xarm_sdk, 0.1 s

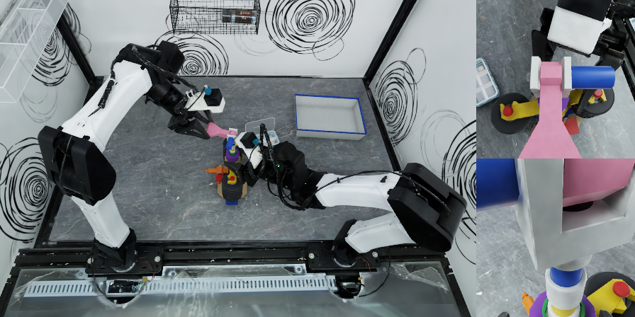R 242 2 174, 55 79 -27, 82 -58 0, 58. L 267 71 271, -16 -66 -73, -97 24 -1, 41. Camera -196 20 860, 53 -4 -85, -3 -100 3
right.set_servo_cartesian([241.5, 1.9, 174.2, -179.5, -74.0, 54.3])
right.set_gripper_position(529)
left.set_servo_cartesian([267.0, 71.1, 271.0, -179.5, -42.8, -104.4])
left.set_gripper_position(373)

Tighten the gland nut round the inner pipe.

right.set_servo_cartesian([235.8, 2.1, 181.1, -175.4, -76.0, 57.7])
right.set_gripper_position(524)
left.set_gripper_position(271)
